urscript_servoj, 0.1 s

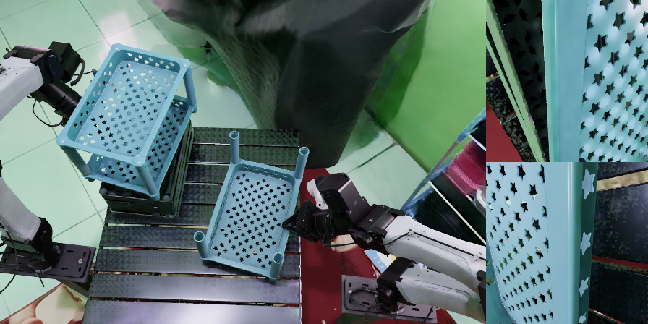R joints 49 59 21 -12 -22 66, 125 -159 70, 11 70 -71, -12 -70 -71, 11. L joints -4 96 76 -75 33 7, 275 285 147, -9 -54 -84, -16 -82 55, 12. Camera -216 -87 984, 48 5 -88, 11 -99 0
servoj([0.8583, 1.0312, 0.3703, -0.2080, -0.3836, 1.1569]) # right
rq_move(224) # right
servoj([-0.0764, 1.6685, 1.3349, -1.3012, 0.5796, 0.1284]) # left
rq_move(223) # left

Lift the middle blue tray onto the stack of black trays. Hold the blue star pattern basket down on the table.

rq_move(255) # right
servoj([-0.0768, 1.6746, 1.3394, -1.3250, 0.5930, 0.1302]) # left
rq_move(255) # left
